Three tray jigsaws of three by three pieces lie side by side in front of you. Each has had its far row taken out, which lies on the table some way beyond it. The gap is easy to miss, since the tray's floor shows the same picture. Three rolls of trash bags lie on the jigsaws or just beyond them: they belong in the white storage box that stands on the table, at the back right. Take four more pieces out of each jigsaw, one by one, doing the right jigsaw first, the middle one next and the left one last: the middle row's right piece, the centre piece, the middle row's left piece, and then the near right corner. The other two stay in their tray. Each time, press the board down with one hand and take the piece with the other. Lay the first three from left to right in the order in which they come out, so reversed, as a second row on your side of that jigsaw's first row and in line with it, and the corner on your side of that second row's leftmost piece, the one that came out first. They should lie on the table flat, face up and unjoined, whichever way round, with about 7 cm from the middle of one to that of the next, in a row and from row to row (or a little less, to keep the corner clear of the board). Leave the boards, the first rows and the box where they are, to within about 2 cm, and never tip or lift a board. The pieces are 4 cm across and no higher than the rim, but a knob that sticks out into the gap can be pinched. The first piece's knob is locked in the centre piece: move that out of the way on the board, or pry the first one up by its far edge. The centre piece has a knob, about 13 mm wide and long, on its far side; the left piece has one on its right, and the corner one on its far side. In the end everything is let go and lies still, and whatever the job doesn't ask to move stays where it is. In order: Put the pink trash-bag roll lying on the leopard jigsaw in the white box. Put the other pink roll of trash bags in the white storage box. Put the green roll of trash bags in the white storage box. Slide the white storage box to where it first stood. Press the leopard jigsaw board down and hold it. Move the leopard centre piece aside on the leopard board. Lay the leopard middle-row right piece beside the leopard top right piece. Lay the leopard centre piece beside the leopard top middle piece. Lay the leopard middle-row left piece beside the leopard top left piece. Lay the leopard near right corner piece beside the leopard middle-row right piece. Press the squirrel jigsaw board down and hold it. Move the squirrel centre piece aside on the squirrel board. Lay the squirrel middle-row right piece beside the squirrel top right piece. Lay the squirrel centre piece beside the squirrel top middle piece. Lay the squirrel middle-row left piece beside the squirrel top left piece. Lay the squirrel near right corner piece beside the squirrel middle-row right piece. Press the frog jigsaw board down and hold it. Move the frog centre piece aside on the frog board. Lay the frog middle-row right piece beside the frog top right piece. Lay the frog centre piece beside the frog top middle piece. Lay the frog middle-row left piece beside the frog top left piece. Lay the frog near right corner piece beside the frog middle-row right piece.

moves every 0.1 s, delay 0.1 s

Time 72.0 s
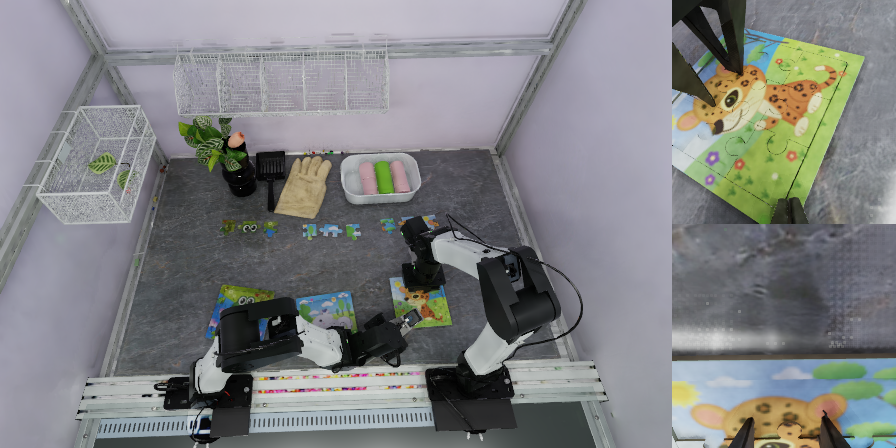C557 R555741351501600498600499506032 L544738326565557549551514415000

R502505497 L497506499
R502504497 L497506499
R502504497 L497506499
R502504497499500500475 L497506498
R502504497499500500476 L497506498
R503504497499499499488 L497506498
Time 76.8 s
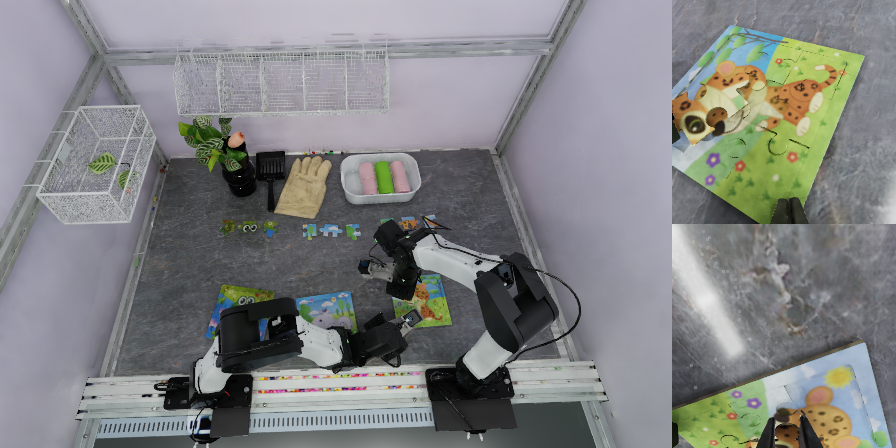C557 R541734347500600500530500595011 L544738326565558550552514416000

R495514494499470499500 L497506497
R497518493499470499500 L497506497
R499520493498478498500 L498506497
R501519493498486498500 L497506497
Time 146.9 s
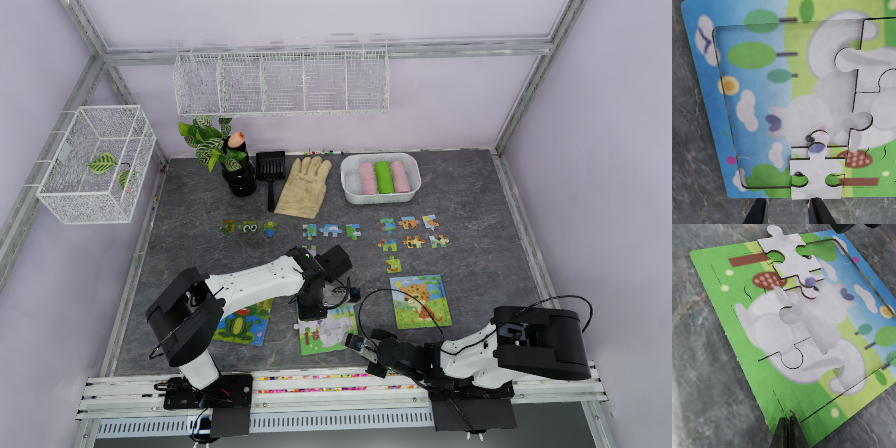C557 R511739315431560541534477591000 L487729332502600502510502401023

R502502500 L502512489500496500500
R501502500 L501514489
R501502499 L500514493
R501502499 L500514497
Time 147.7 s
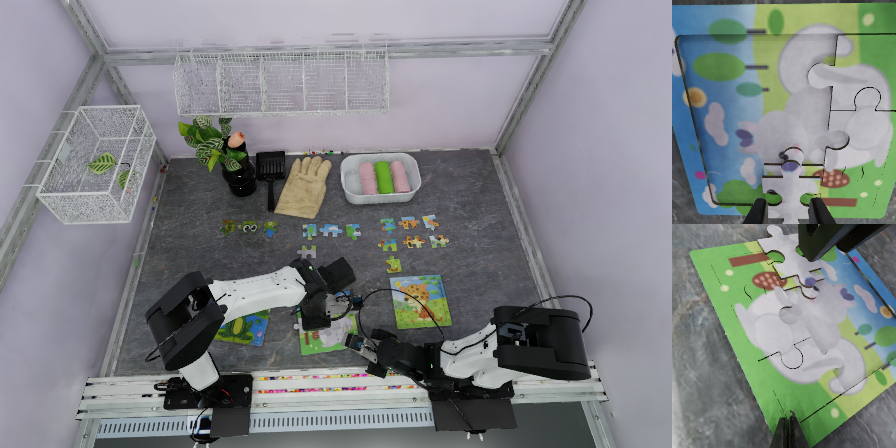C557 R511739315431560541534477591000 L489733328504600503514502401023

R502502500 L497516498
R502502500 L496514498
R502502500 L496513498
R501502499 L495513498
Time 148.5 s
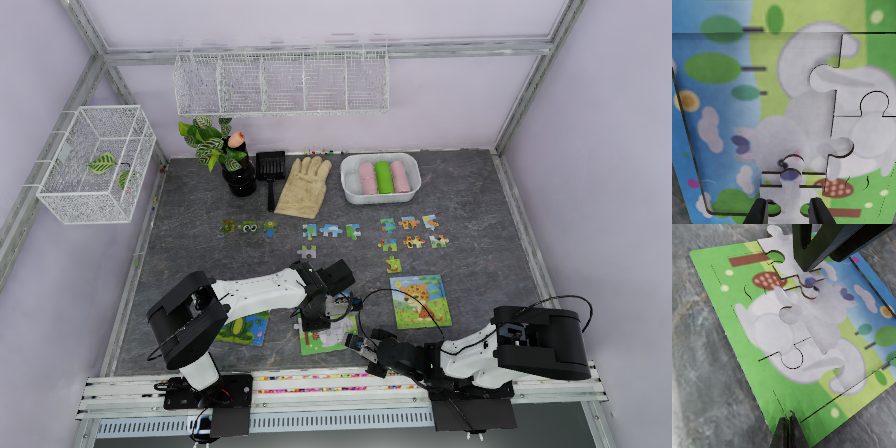C557 R511739315431560541534477591000 L488736328503600502514502401023

R502502500 L499503501
R502502500
R502502499
R501502499
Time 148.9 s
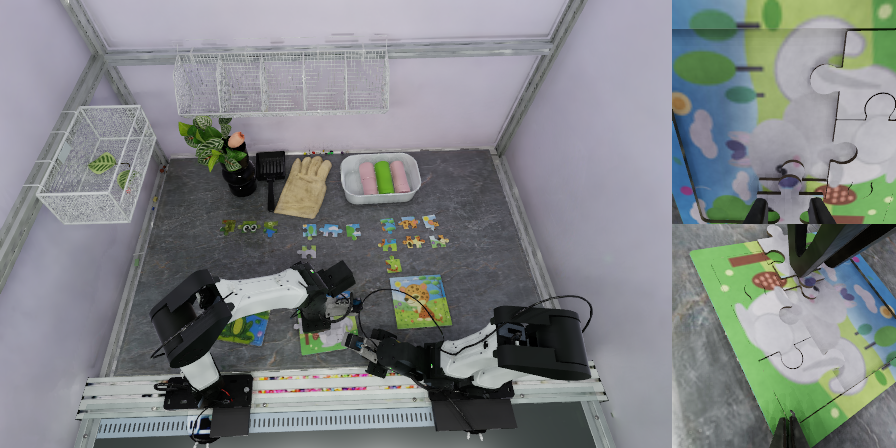C557 R511739315431560541534477591000 L488736328503600502514502401023

R501502499
R502502500 L502500500500498500500
R502502500 L505500501500496500500
R501502499 L504503500499496501500
R501502499 L504504501499497501500
R501502499 L504502501
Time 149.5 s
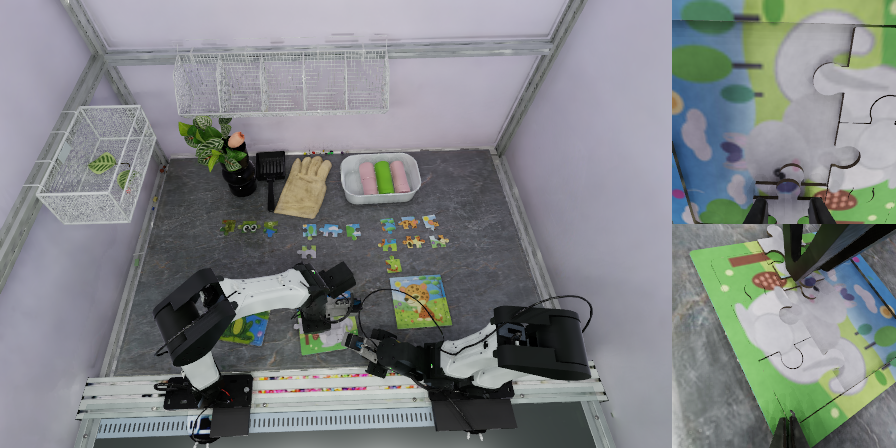C557 R511739315431560541534477591000 L488738327501600501517501401023

R502502500 L505501502499499500500
R501502499 L505500502
R501502499 L505500502
R501502499 L504502501
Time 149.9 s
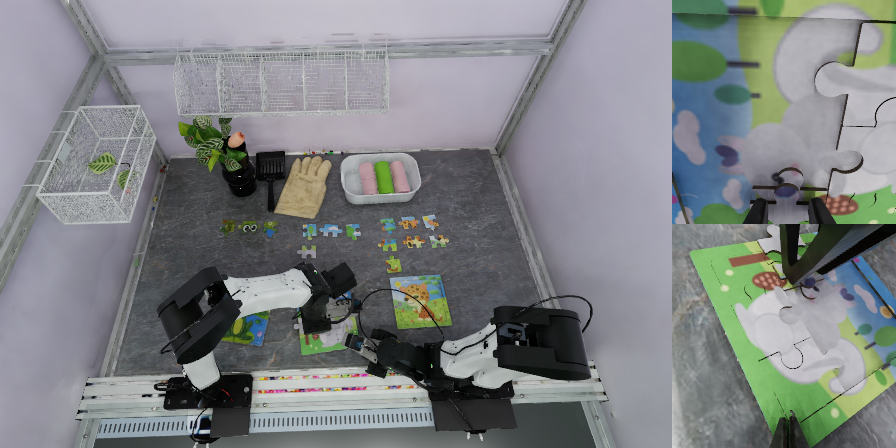C557 R511739315431560541534477591000 L488739327500600500518500402023

R502502500 L503504501499499501500
R502502500 L502506501
R501502499 L502508500
R501502499 L502507500
R501502499 L501507500
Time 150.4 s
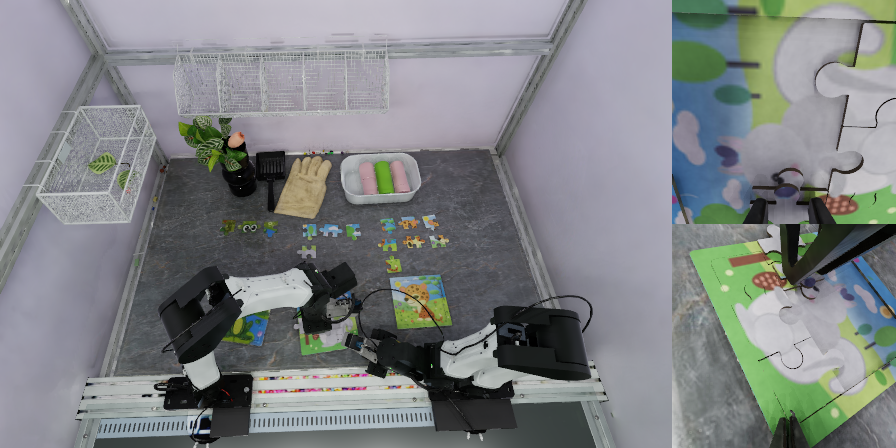C557 R511739315431560541534477591000 L488739327499600500518500402023

R502502500 L501507500
R501502500 L501507500
R501502499 L501507500
R501502499 L501507500
R501502499 L501507500499500502484
R502502500 L501507500499500502484
R502502500 L500508499499500502492
R501502499 L500508499
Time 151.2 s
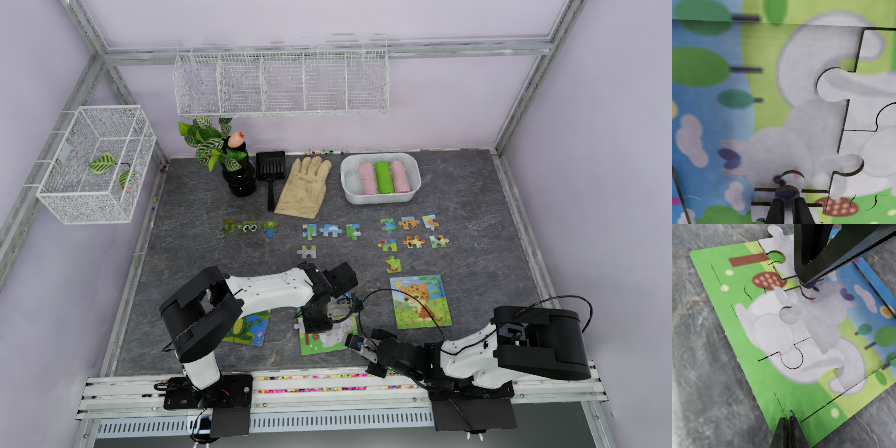C557 R511739315431560541534477591000 L488739327499600500518500402005

R501502499 L500507499
R501502499 L500507499
R502502500 L501504500499500500500
R501502500 L501501500
R501502499 L501498500
R501502499 L502494500
R501502499 L502491500
R502502500 L502488500
R501502499 L502488500
R501502499 L503490500
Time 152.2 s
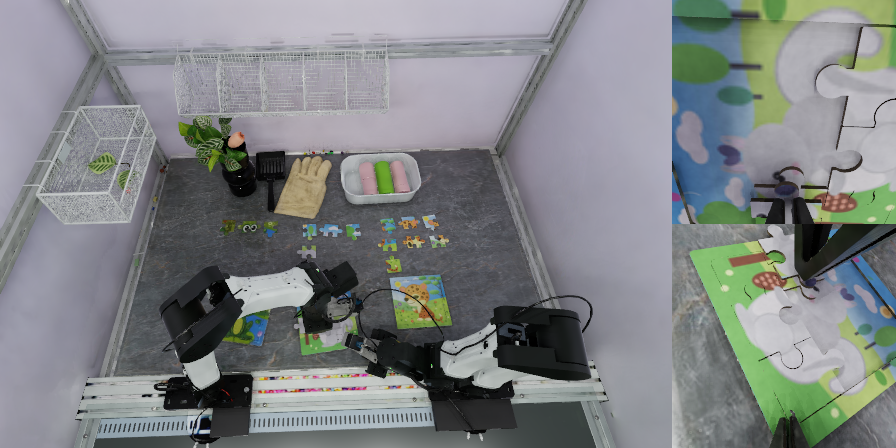C557 R511739315431560541534477591000 L488738327498600499518500402005

R501502499 L503491500
R502502500 L503492501
R502502500 L503492501
R501502500 L504492501
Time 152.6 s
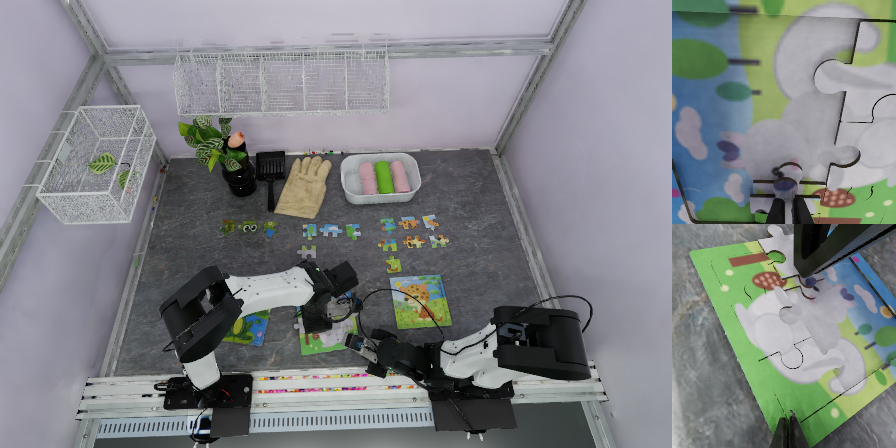C557 R511739315431560541534477591000 L488738327497600499518499402005

R501502499 L504492501
R501502499 L503494501
R501502499 L501496500
R501502499 L501497499
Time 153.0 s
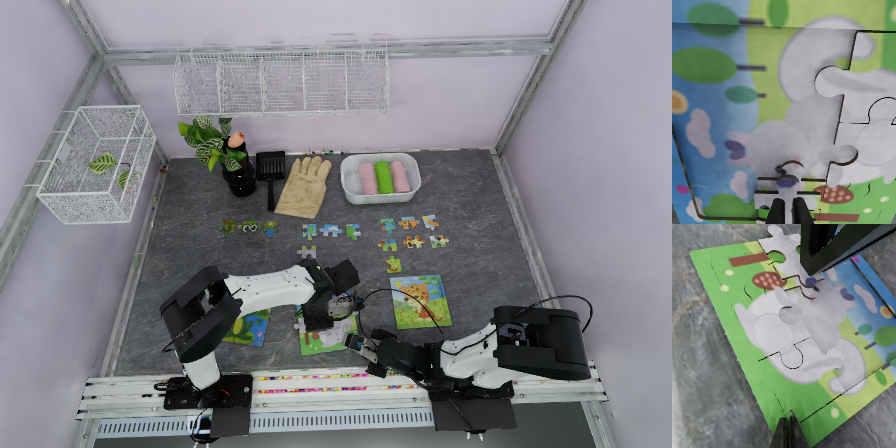C557 R511739315431560541534477591000 L489736328498600499518500402005

R501502499 L501497499
R502502500 L501498499
R502502500 L501499500
R502502500
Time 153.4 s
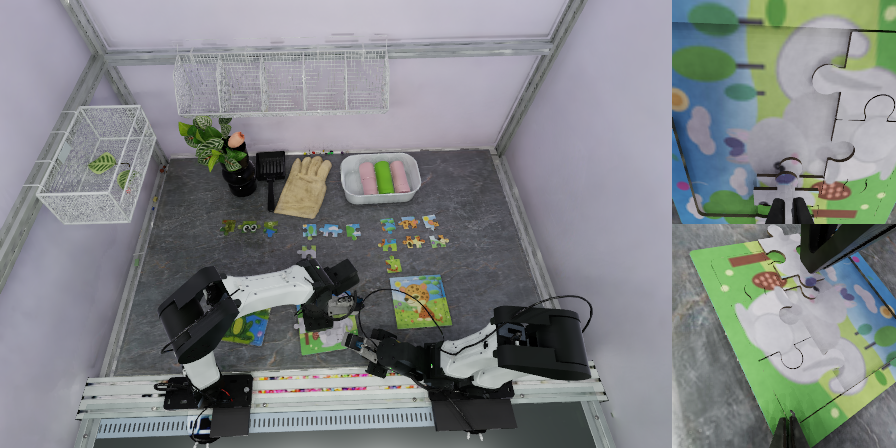C557 R511739315431560541534477591000 L489736327498600499518499402005

R501502499
R501502499
R501502499 L502501501501501498522
R502502499 L504502502502502497522
R501502499 L506503503503503497512
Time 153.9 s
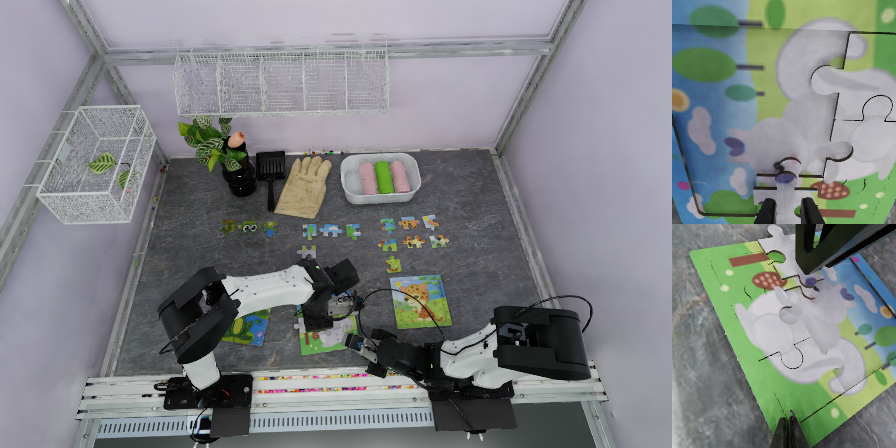C557 R511739315431560541534477591000 L489736328499600499518500402020

R501502499 L505504503503504497500
R502502500 L502505502502503498500
R502502500 L500505501
R502502500 L499504500
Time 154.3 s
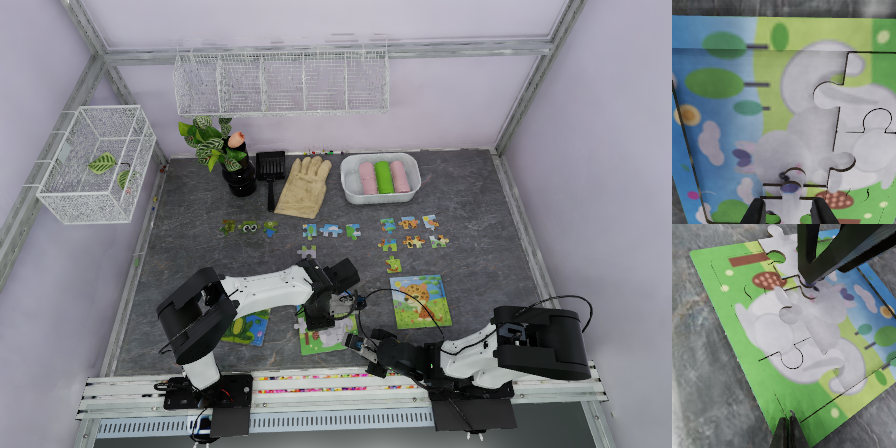C557 R511739315431560541534477591000 L491736328502600501516501401026

R501502499 L499503500
R501502499 L498503499
R501502499 L498503500
R501502500 L499502500
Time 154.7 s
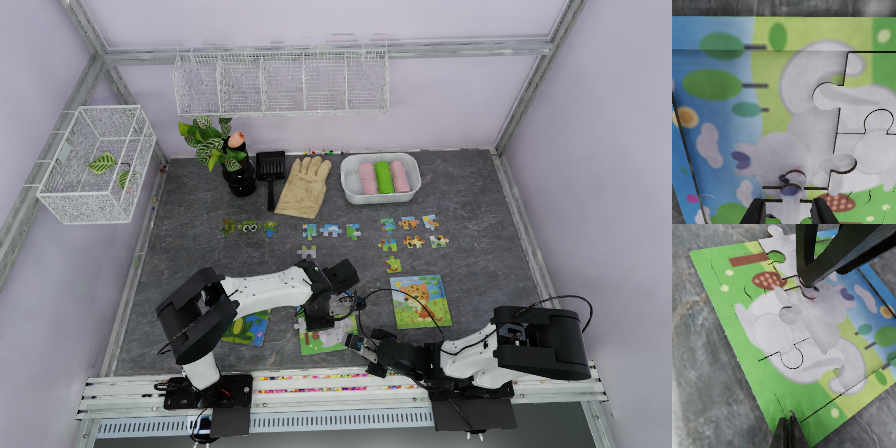C557 R511739315431560541534477591000 L490736328503600502515501401026

R502502500
R501502499
R501502499
R501502499
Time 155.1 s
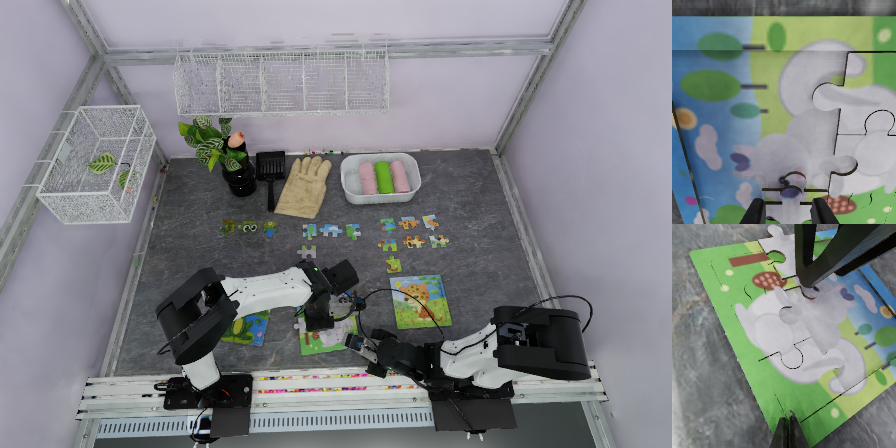C557 R511739315431560541534477591000 L491737328503600502515501401026

R502502500
R501502499 L498503500500498501500
R501502499 L498506500499496502500
R501502499 L498507499499496502500
R502502500 L498507499498497503500
R501502500 L498508499498497503500
R501502499 L497508499498498503500
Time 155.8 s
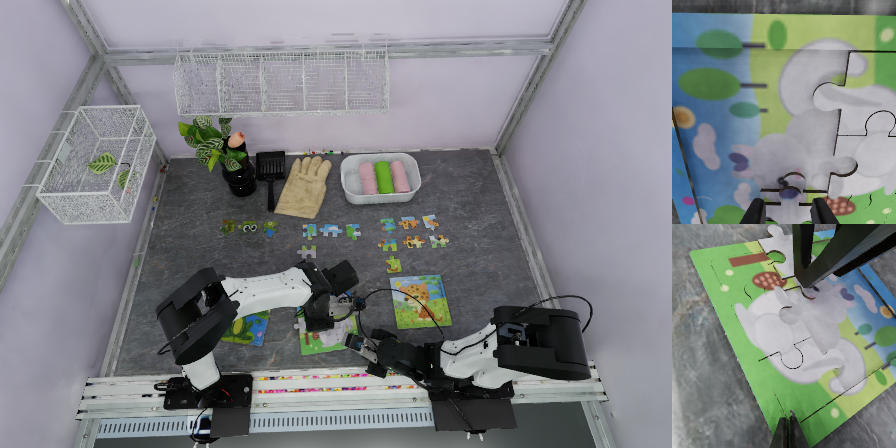C557 R511739315431560541534477591000 L490737328503600502516501401026

R501502499 L497510499498498504500
R501502499 L496512498497498504500
R502502500 L495514498497498505500
R501502500 L495514498497498505500
R501502499 L496512498498498504500
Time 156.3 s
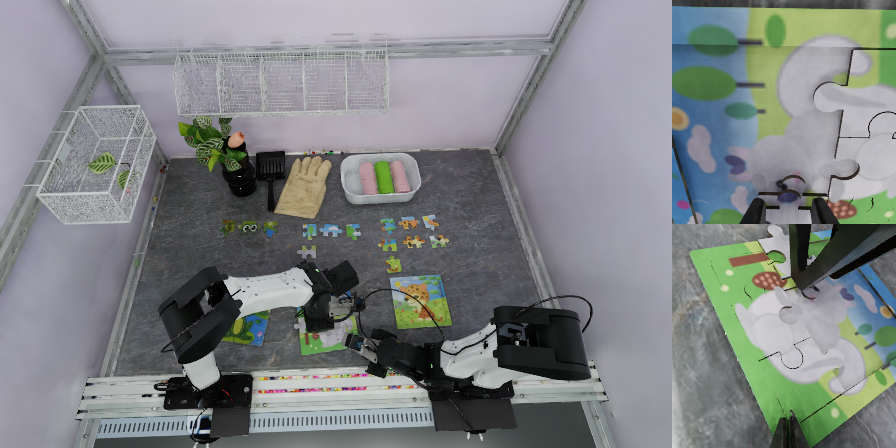C557 R511739315431560541534477591000 L490738328502600501516501401026

R501502499 L496510499498498504500
R501502499 L497508499498498503500
R502502500 L497508499498498503500
R501502500 L497508499498498503500
R501502499 L497508499498498503500
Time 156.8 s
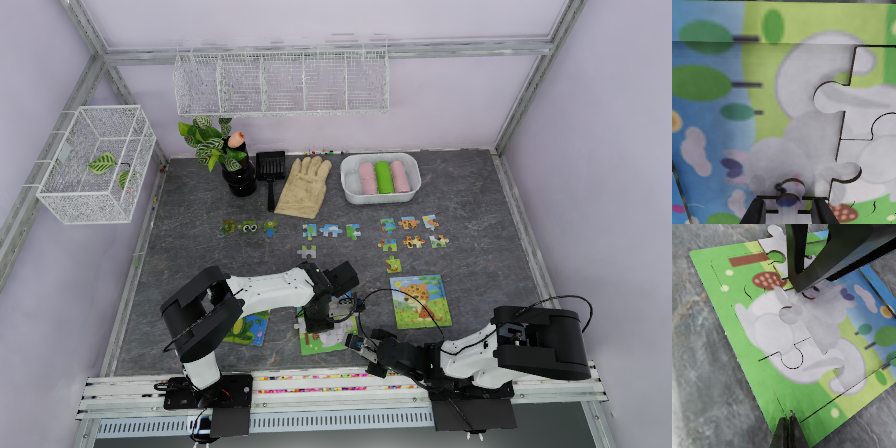C557 R511739315431560541534477591000 L490739328501600500516500401026

R501502499 L498507499499499503481
R501502499 L498505499499499502481
R502502500 L498505499499499502491
R501502499 L498505499499499502495
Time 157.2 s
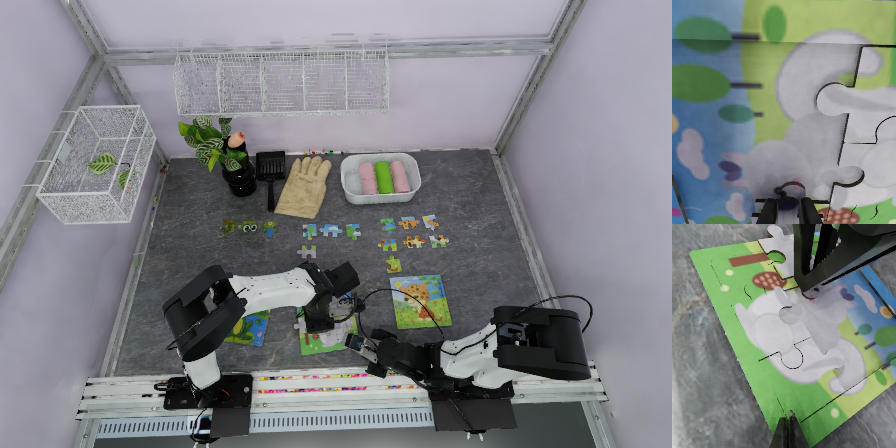C557 R511739315431560541534477591000 L490739328500600500517500401012

R501502499 L498505499499499502495
R501502499 L498505499
R502502500 L499502499
R502502500 L499498500500500500490
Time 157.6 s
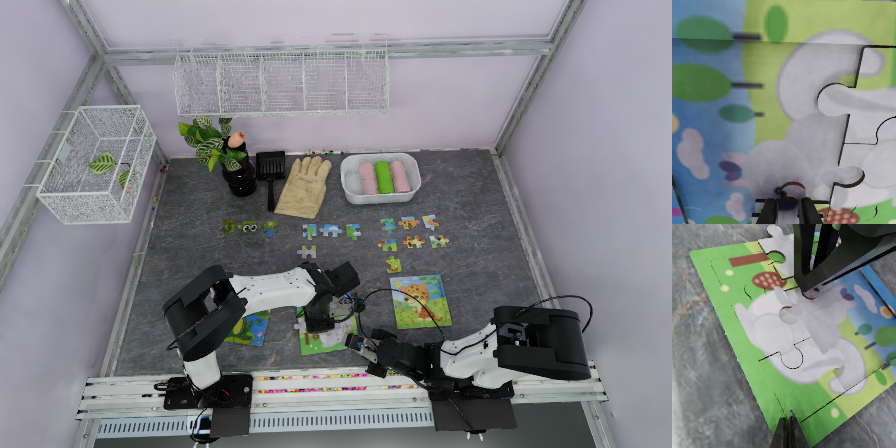C557 R511739315431560541534477591000 L490739328500600500518500402012

R502502500 L499495500
R501502499 L499492500
R501502499 L499488499
R501502499 L500485499
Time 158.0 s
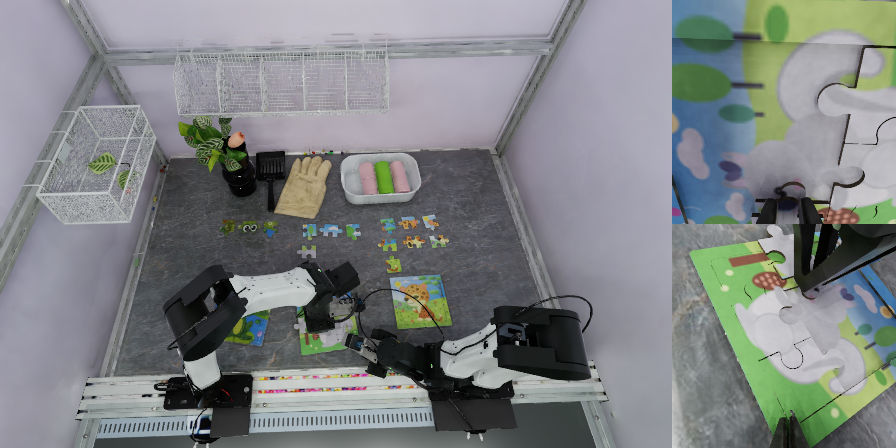C557 R511739315431560541534477591000 L490739328499600500518500402012

R502502499 L500485500
R501502499 L502486502
R501502500 L503487502
R502502500 L504488502
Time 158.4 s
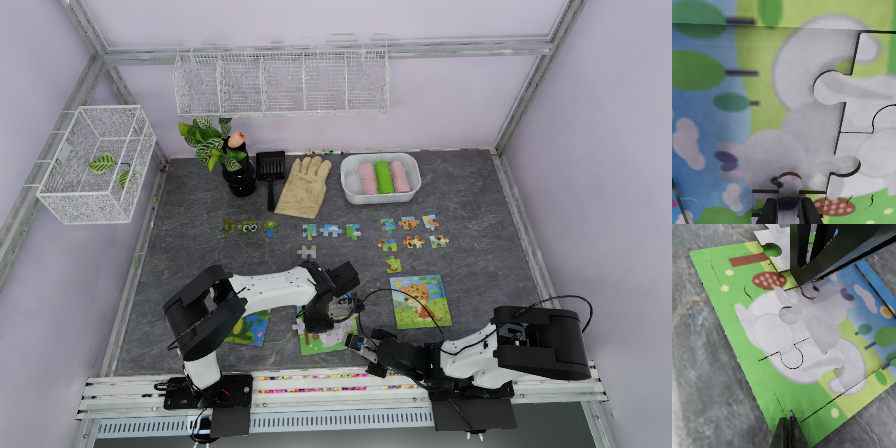C557 R511739315431560541534477591000 L489739327497600498518499402012

R502502500 L504488502501500497490
R501502499 L504489503502500497490
R501502499 L503491502
R501502499 L502495501
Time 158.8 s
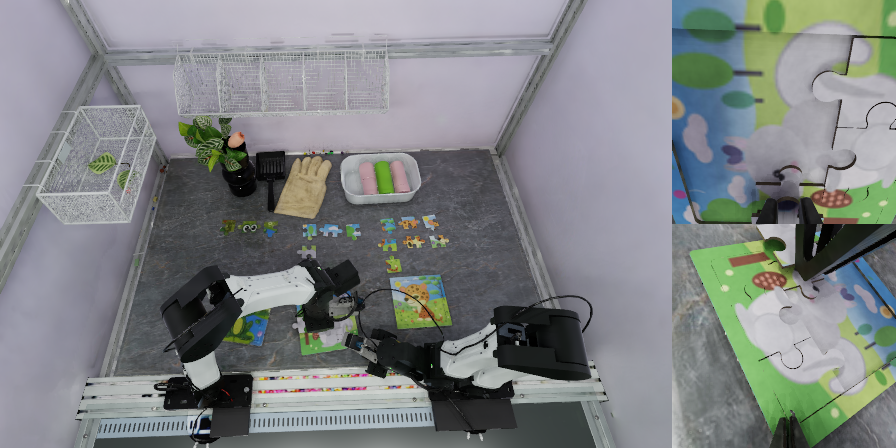C557 R511739315431560541534477591000 L489736328499600499518499402012

R501502499
R501502500
R502502500
R501502500 L502498507
R501502499 L504494513500501500490
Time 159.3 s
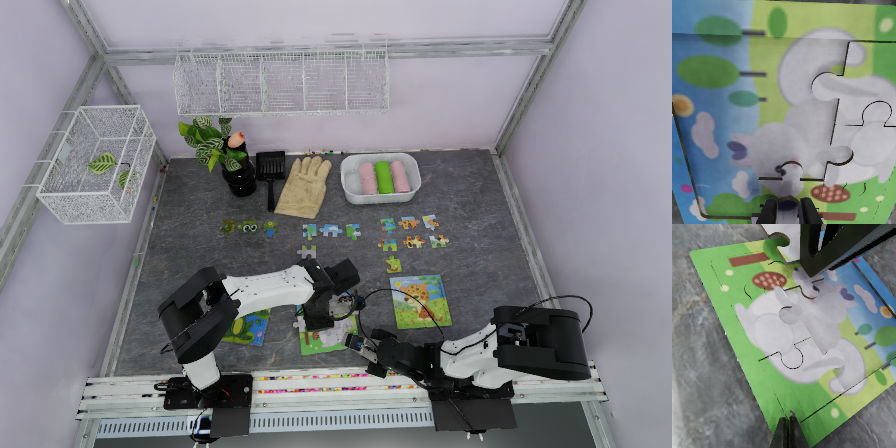C557 R511739315431560541534477591000 L490735328500600500518500402012

R501502499 L509495526500503500490
R501502499 L509500536499504501490
R501502499 L507507538498505503490
R501502499 L505510537497507504490
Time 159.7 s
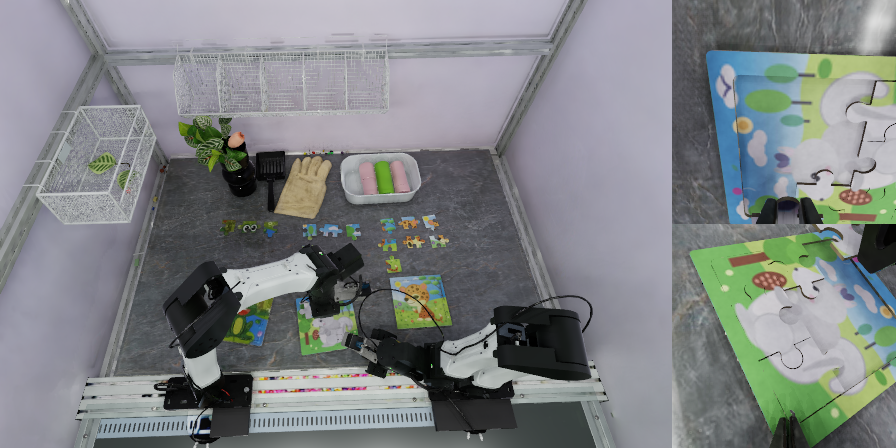C557 R511739315431560541534477591000 L494731337503600502517502402012

R501502499 L506510536497508504490
R502502500 L507509536497507504490
R502502500 L507510536497507503490
R502502500 L506511536497507504490
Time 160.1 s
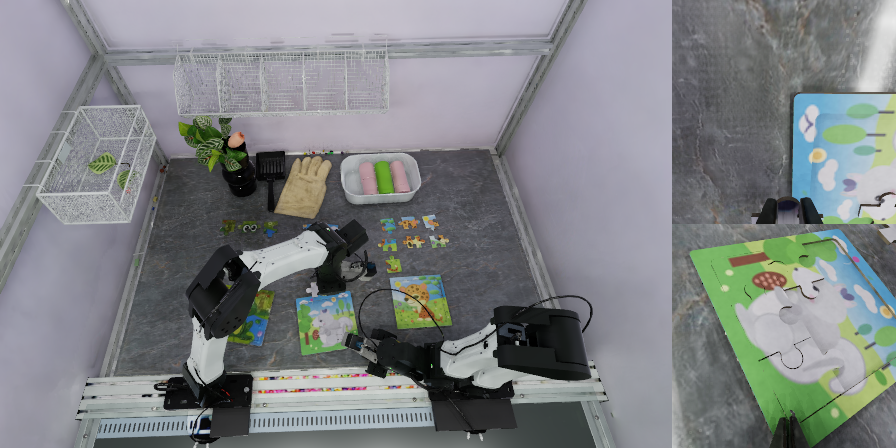C557 R511739315431560541534477591000 L498731351502600503513503401012

R501502499 L505512534496507504490
R501502499 L505512535496507504490
R501502499 L504513535496507504490
R501502499 L503513533496507504490
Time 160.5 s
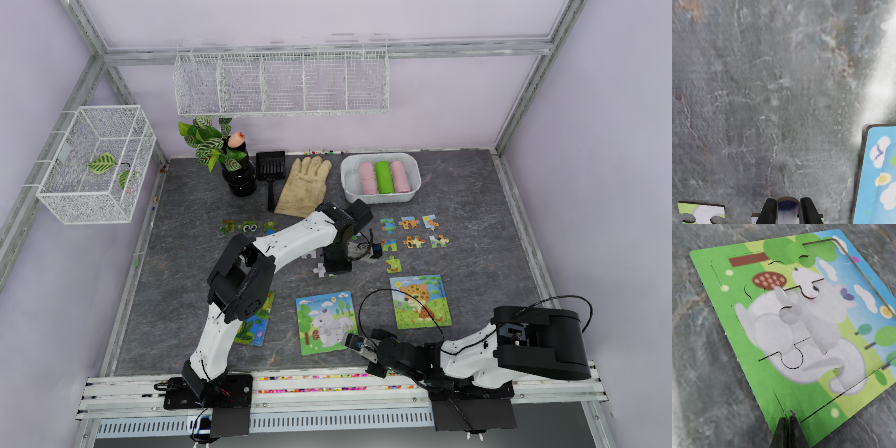C557 R511739315431560541534477591000 L503730366502600504508503400012

R501502499 L503518533496507504490
R501502500 L503522533495507505490
R502502500 L500522522495505505490
R502502500 L496526513494504505490
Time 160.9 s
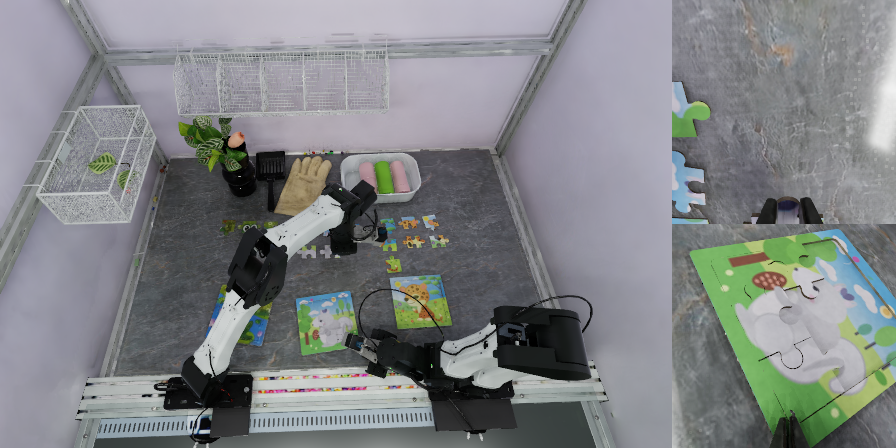C557 R511739315431560541534477591000 L506731378503600505504505400012

R501502499 L493528505494504505490
R501502499 L495527504495503504490
R501502499 L495527502496502503490
R501502499 L494523499496502503490
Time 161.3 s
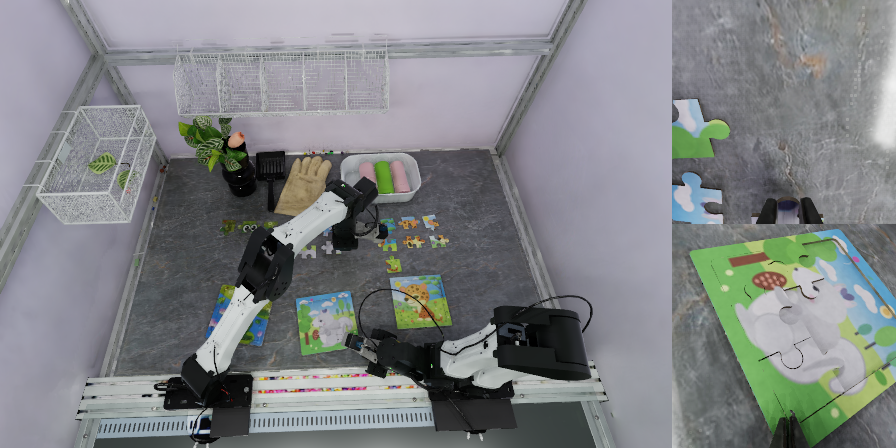C557 R511739315431560541534477591000 L507735381501600503501503400012

R501502499 L494520499496501502490
R501502500 L494515499496501502514
R502502500 L494511499496501502511
R502502500 L495505499496501502509
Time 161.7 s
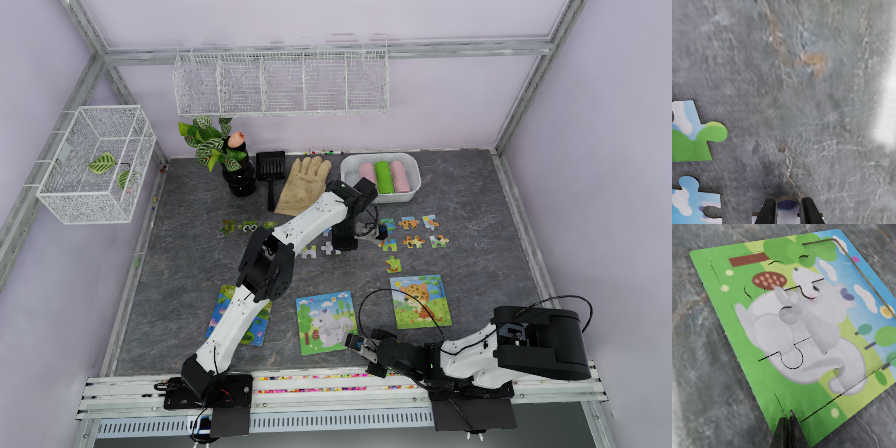C557 R511739315431560541534477591000 L506735381501600503501503400018

R501502499 L496499499497501502500
R501502499 L494496492497500502500
R501502499 L491497484496499503500
R501502499 L487500470496498502500
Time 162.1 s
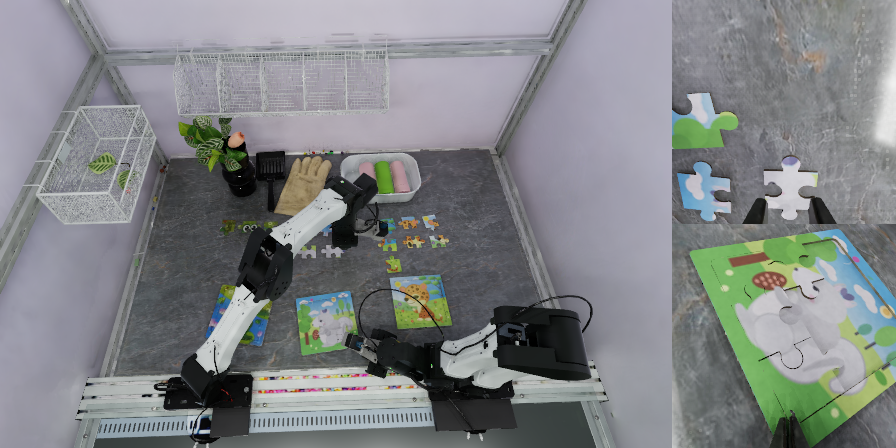C557 R511739315431560541534477591000 L506732381501600502501502400023

R501502499 L488496461498497500500
R501502500 L492492462501497498500
R502502500 L500492466504497495500
R502502500 L500498467504496494500
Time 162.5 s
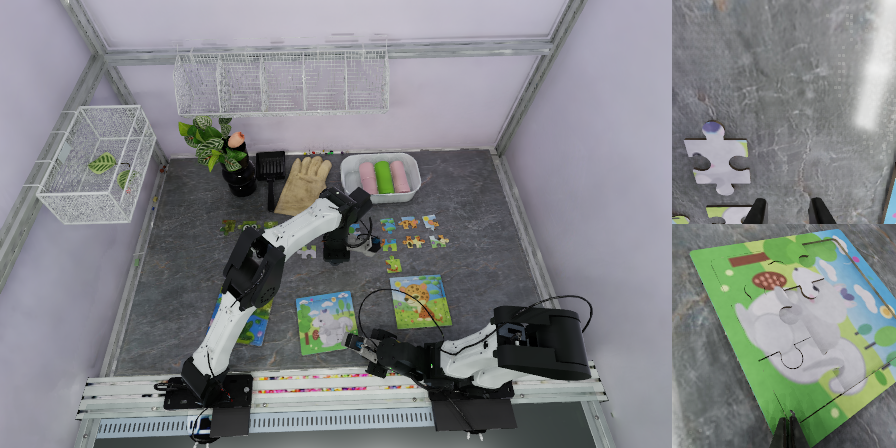C557 R511739315431560541534477591000 L500731368496600497503498400023

R501502499 L497502467503495496500
R501502499 L497503467503495496500
R501502499 L498501466503495495500
R501502499 L497501467502495495500
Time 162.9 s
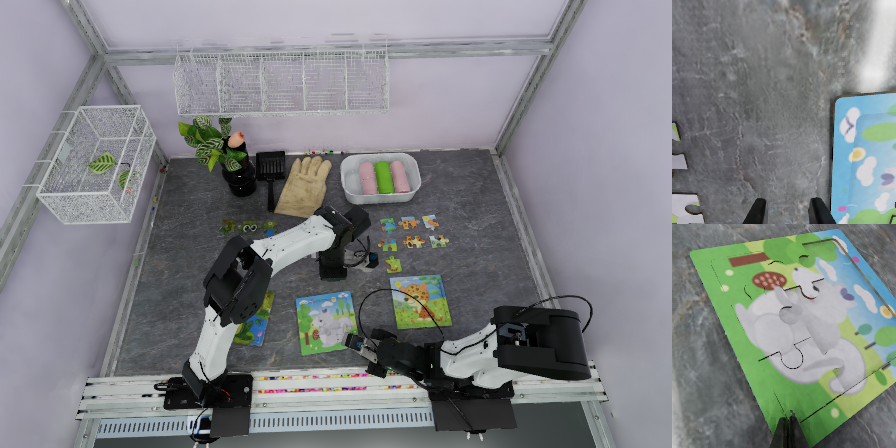C557 R511739315431560541534477591000 L498731355498600499505499400023

R501502499 L496501466502495496500
R502502499 L497502464502494496500
R502502500 L496503464501495496500
R502502500 L496503466501495496500
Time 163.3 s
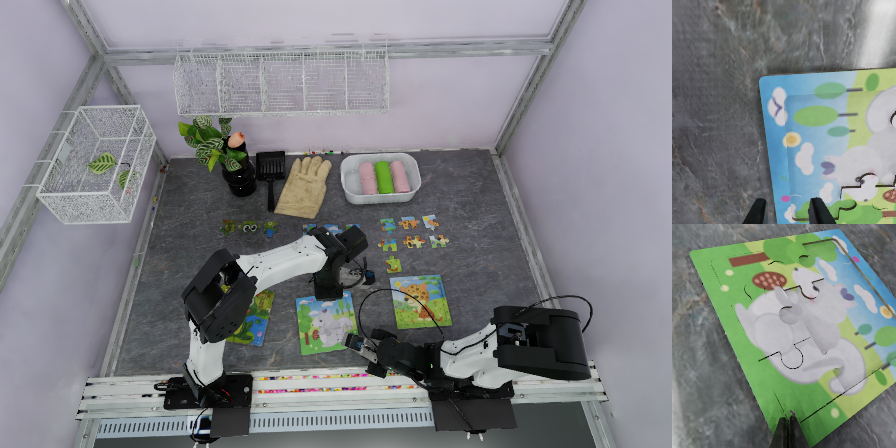C557 R511739315431560541534477591000 L495730342500600501508501400023

R502502500 L496503472501495496500
R501502499 L497504475501495497500
R501502499 L498505483501496498500
R501502499 L499508487501496498500
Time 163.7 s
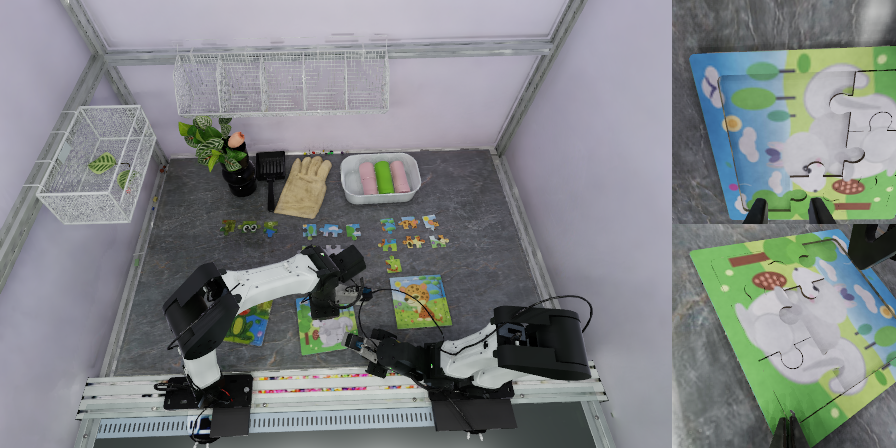C557 R511739315431560541534477591000 L494730332502600502511502401023

R501502500 L499511490500497498500
R501502499 L498512491
R501502499 L499512495
R501502499 L501511497
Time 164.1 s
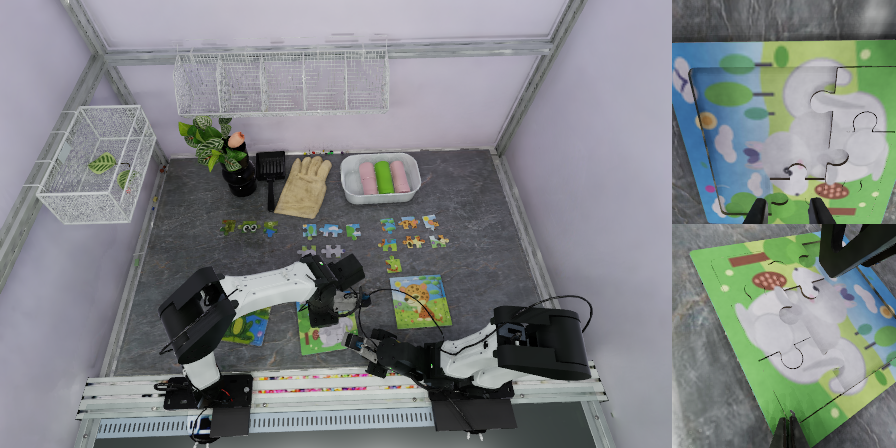C557 R511739315431560541534477591000 L493732329502600502513502401023

R502502500 L501512498
R502502500 L501511498
R501502499 L500512498
R501502499 L500512498
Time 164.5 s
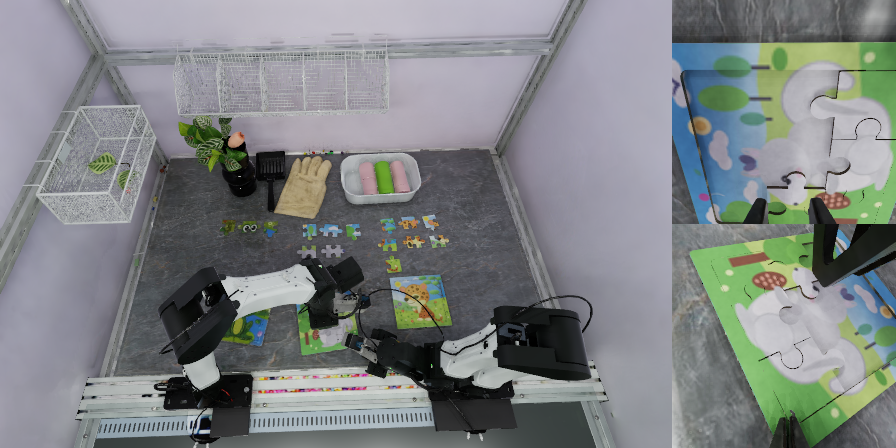C557 R511739315431560541534477591000 L493734329503600503514502401023

R501502499 L500511498
R502502500 L499510498
R501502500 L499510497
R501502499 L498510497
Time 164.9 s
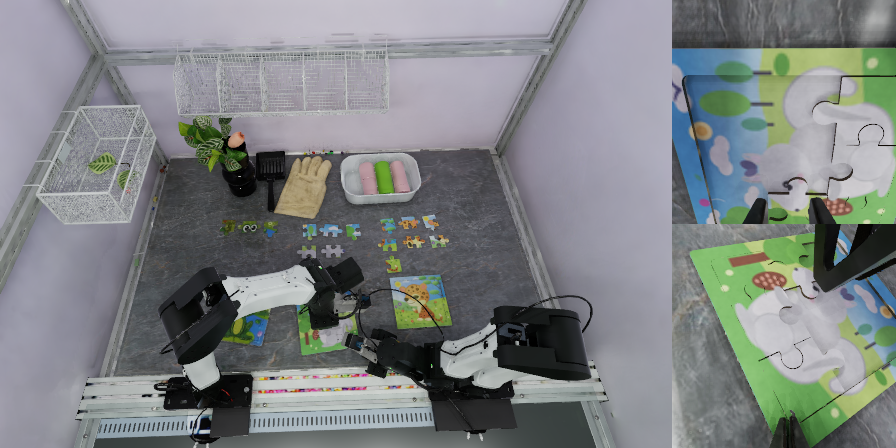C557 R511739315431560541534477591000 L494734329504600503514503401023

R501502499 L498510497
R501502499 L498509497
R502502500 L498508497
R502502500 L499506498
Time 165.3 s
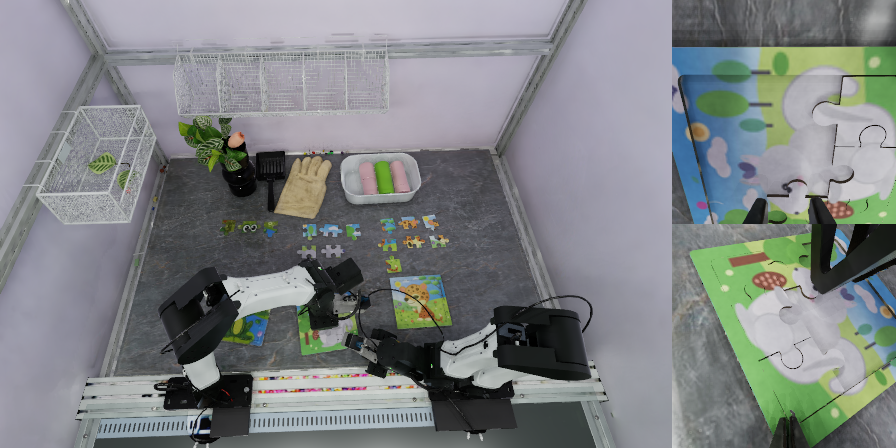C557 R511739315431560541534477591000 L493735329504600503514503401023

R501502499 L500505498
R501502499 L500504498
R501502499 L500502498
R502502500
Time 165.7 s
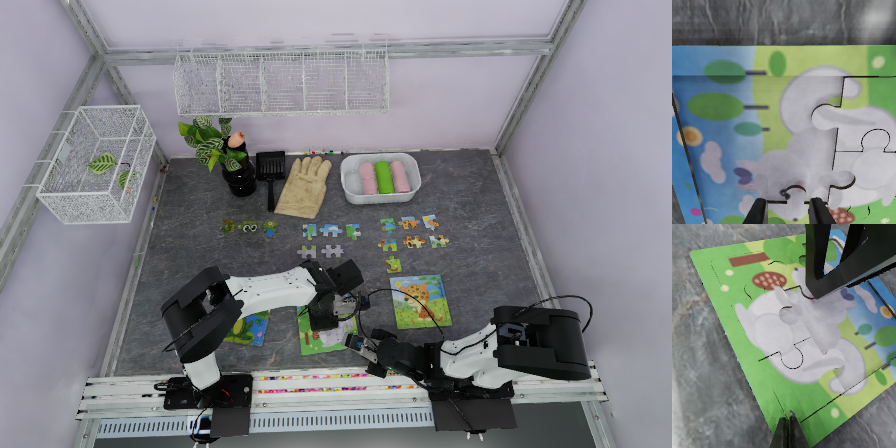C557 R511739315431560541534477591000 L493736329504600503514502401023

R501502500
R501502499
R501502499
R501502499 L498503499500500502500
R501502500 L497506498499499503500
R501502500 L496508498499499503500
R501502499 L496507498499500503500
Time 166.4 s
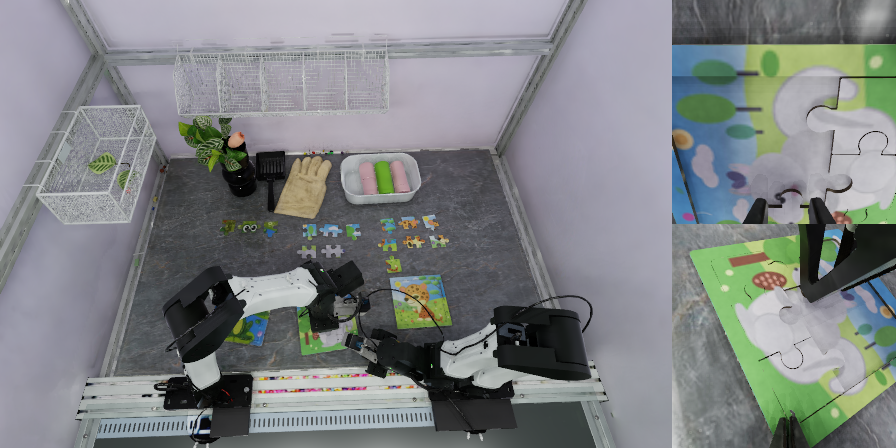C557 R511739315431560541534477591000 L493738328503600501514501401023

R501502499 L497504499
R501502499 L498502500
R502502500 L498503500500500502500
R501502500 L497505500
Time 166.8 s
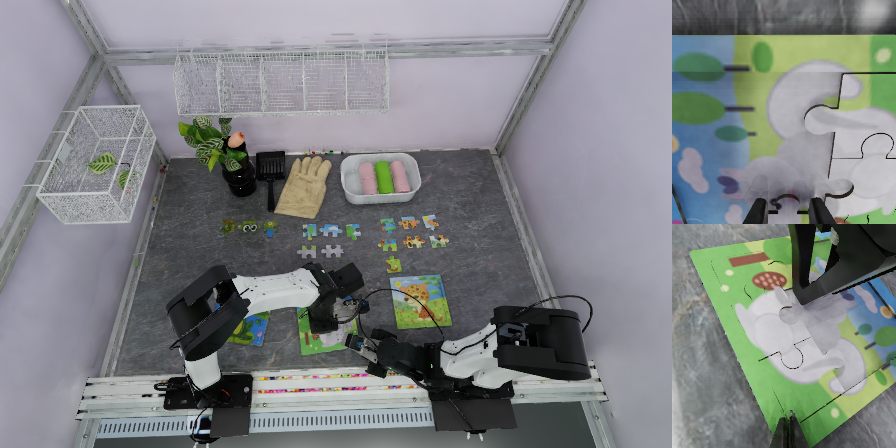C557 R511739315431560541534477591000 L492739328501600500514500401023

R501502499 L497507500499500503500
R501502499 L497506500
R501502499 L497505500
R501502500 L497505500
R501502500 L497505500
R501502499 L497505500
R501502499 L497505500
R501502499 L497505500
R502502500 L497505500499500502484
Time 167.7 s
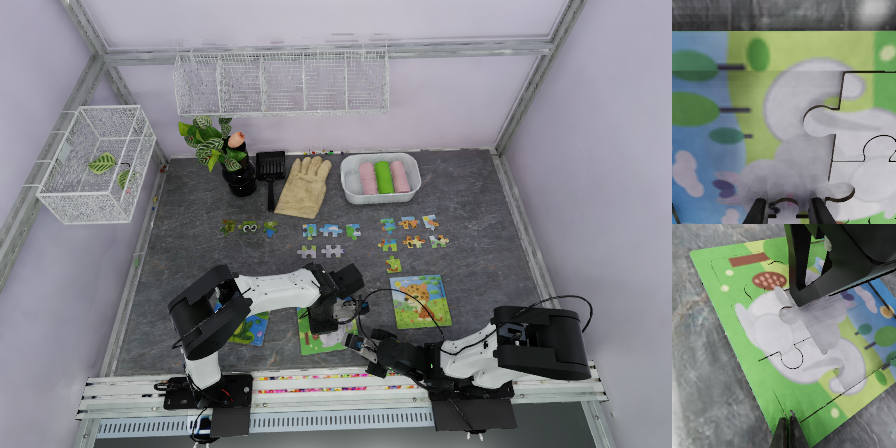C557 R511739315431560541534477591000 L492740327500600500514500401023

R501502500 L497505500499500502484
R501502499 L497505499499500502492
R501502499 L497505499499500502495
R501502499 L497505499499500502495
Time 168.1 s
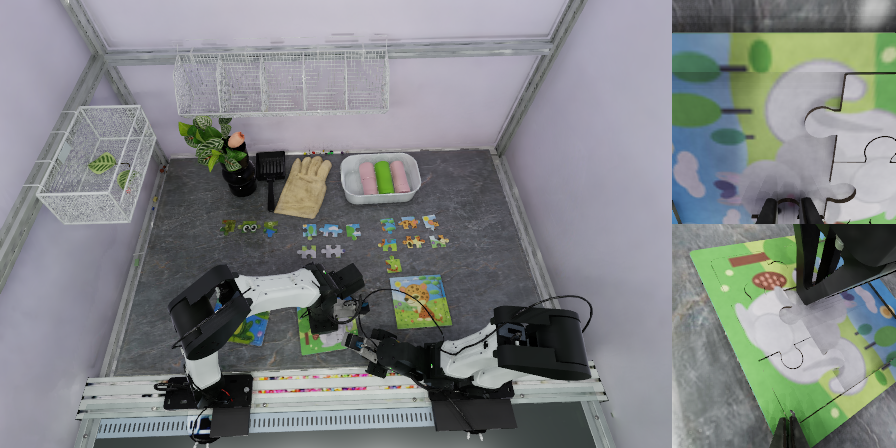C557 R511739315431560541534477591000 L492740327500600500514500401013

R502502500 L497505499499500502495
R502502500 L498501499
R502502499 L499496500500500501490
R501502499 L499493500
R501502499 L499489500
R502502500 L499486501
